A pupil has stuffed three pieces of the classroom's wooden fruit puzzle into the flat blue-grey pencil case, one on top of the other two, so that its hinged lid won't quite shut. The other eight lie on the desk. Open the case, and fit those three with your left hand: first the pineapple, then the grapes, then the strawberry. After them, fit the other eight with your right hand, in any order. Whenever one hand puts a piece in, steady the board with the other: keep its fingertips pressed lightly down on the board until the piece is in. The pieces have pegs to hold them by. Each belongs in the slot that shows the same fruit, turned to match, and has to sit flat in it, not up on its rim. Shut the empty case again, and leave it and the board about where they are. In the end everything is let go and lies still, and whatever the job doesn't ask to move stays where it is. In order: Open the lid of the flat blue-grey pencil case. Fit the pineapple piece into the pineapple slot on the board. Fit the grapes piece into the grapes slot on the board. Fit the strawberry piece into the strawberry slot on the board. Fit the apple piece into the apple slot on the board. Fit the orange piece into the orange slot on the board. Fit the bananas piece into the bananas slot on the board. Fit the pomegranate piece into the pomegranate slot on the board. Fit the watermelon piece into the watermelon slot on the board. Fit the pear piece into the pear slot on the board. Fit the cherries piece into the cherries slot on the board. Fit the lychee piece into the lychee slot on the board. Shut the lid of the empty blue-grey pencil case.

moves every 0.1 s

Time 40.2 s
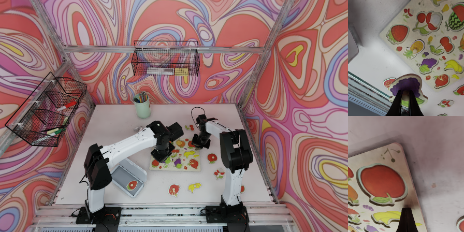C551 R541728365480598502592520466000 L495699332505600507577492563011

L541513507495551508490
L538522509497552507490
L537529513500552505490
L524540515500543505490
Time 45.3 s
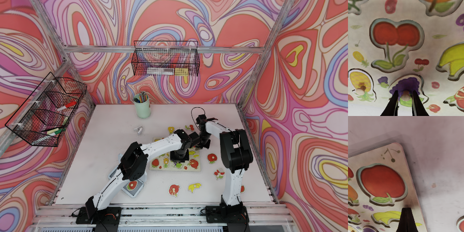C551 R541728365480598502592520466000 L508728341496600501600504494017

L507499498501500498493
L504499499
L500500500499500499500
L499505499498500500500
L498509498497500501500
L499509498
L499509498
L500509497
L500509497
L500509497
L499509498
L499509498
L500509497
L503499497500501499500
L505489498502502497500
L506494498
L506498499501501498500
L507498498
L508498498
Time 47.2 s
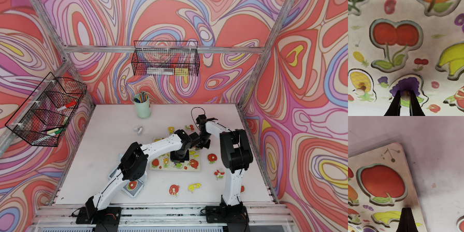C551 R541728365480598502592520466000 L508728341495600502600505494014

L504498499
L500498501500500499500
L495498500498500501500
L491497499497500502500
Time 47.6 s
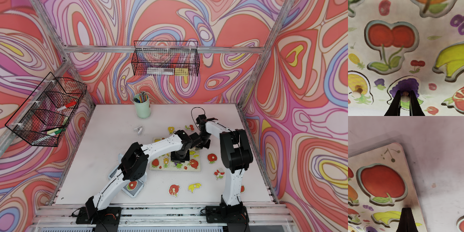C551 R541728365480598502592520466000 L509729341496600503600504493013

L492496498498500502500
L493496497498500502500
L497496496498500501500
L500497495499500500500
L499501494498500501500
L497506495497500502500
L497506496497500502500
L497506496497500502500
L497506496498500502500
